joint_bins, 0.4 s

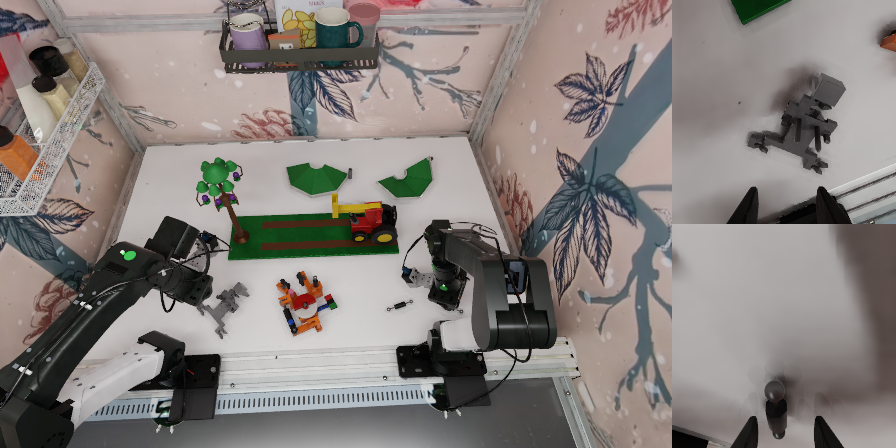R joints -1 76 31 -53 17 -61, 141 -354 22, -14 -27 -95, 87 -49 1, 35. L joints -24 50 44 -69 1 2, 149 235 132, 23 -11 -97, -43 -90 0, 37. Camera -193 -48 893, 55 -3 -83, -4 -100 0

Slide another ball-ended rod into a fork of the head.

128 128 128 128 128 128 92 128 128 128 128 128 128 99
